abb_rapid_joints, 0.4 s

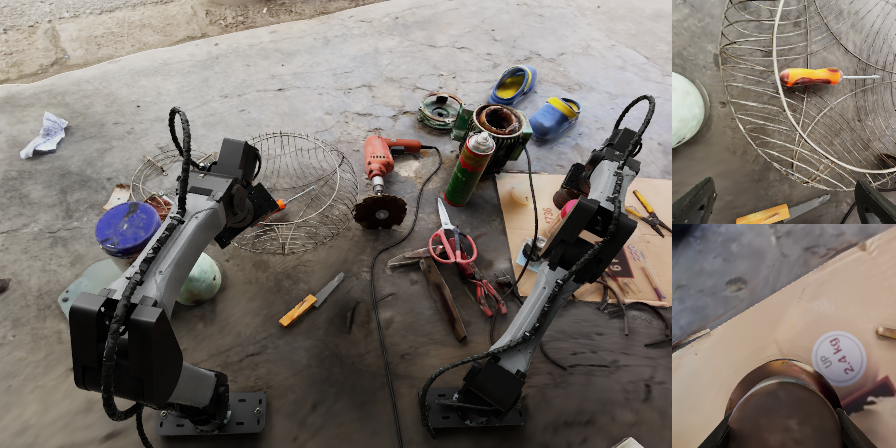R joints -38 149 137 -43 -1 -3, 503 -636 66, 45 -32 -83, -56 -83 1, 62. L joints -13 82 71 -54 -7 -49, 334 190 182, 44 2 -90, 55 -80 25, 92. Camera -147 36 861, 57 -3 -82, -3 -100 2
T_ROB_R: MoveAbsJ [-38.0,149.1,136.5,-43.3,-1.3,-3.3], vmax, fine, tool0;
T_ROB_R: g_MoveTo 61.5;
T_ROB_L: MoveAbsJ [-13.3,82.1,70.9,-53.5,-6.7,-49.1], vmax, fine, tool0;
T_ROB_L: g_MoveTo 91.9;

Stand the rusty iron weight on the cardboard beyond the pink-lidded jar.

T_ROB_R: MoveAbsJ [-38.3,149.6,134.8,-39.2,-3.4,-4.6], vmax, fine, tool0;
T_ROB_R: g_MoveTo 20.9;
T_ROB_L: MoveAbsJ [-10.4,68.7,49.4,-31.6,-1.9,-79.3], vmax, fine, tool0;
T_ROB_L: g_MoveTo 93.2;
